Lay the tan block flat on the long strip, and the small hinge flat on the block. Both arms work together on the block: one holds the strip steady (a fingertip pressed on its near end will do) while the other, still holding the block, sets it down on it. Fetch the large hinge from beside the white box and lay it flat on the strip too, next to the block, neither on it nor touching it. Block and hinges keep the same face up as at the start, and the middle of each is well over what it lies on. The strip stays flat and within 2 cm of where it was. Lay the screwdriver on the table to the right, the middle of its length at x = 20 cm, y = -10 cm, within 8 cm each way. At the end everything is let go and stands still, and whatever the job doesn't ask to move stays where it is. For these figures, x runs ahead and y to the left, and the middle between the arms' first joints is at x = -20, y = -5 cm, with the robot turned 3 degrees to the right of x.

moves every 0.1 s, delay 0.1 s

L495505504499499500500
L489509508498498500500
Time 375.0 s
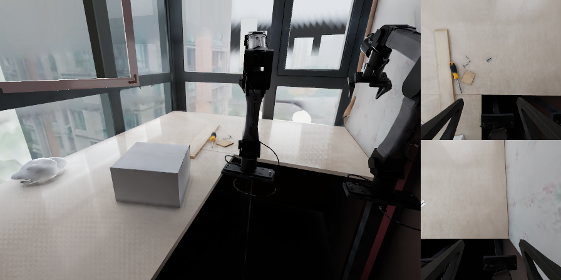C521 R660538467519589542592499460092 L554540506518589542593498464092

L480518515496496501500
L474525521495496501500
L467533527494496501500
L462536532494495501500
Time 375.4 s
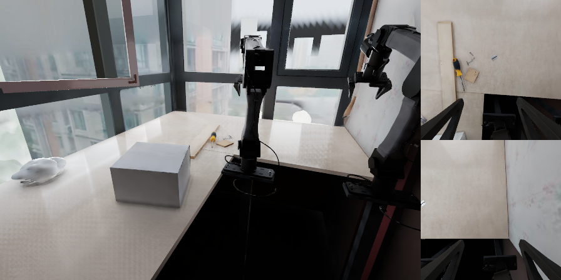C521 R660538467519589542592499460092 L545546511512592537596499472092

L457541538493495501500
L454544542492495500500
L450547544492494500500
L448546544493494501500
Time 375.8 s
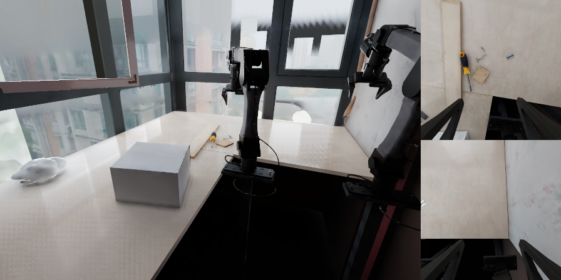C521 R660538467519589542592499460092 L529562522507596525598497483092

L450540545495493502500
L450537544496493503500
L458538536497494504500
L464541528497496504500
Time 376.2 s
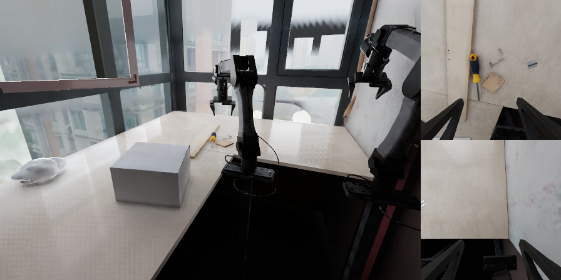C521 R660538467519589542592499460092 L514578536505598518600496492092

L476537516498498503500
L484533512
L490524507
L494522502
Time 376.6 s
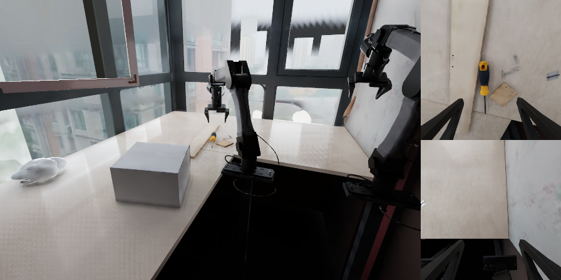C521 R660538467519589542592499460092 L509588540503598517600498494092

L495516499
L496512498
L496510497
L497509495
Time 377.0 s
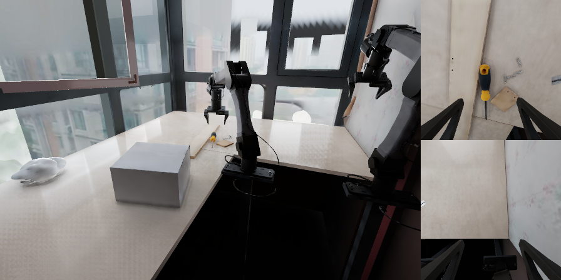C521 R660538467519589542592499460092 L509590541502598519600499494092

L497510494497501500500
L497510494497501500500
L497509494497500500500
L498505497
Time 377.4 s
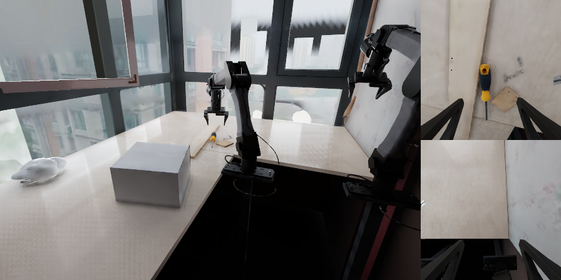C521 R660538467519589542592499460092 L508592540502598518600499494092

L499502498
hold
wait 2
L500502499499500502494
L500505499498500505494
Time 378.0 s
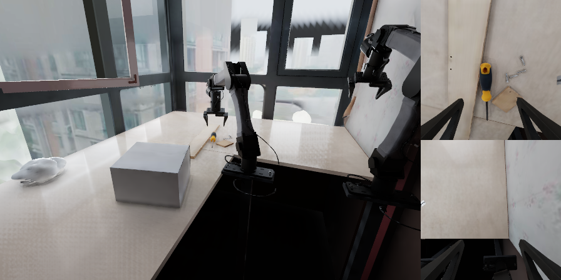C521 R660538467519589542592499460092 L508592540502599517600499494090

L499508499497499509486
L499511500497499512489
L500513501497499516480
L501515502496498519486
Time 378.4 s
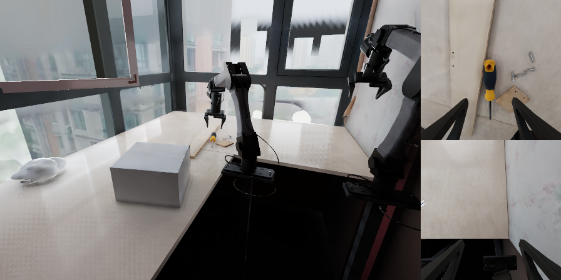C521 R660538467519589542592499460092 L506596538492599512599509493070

L499513503497497519482
L496511504498496519489
L493513504499495514492
L493515504500496510500
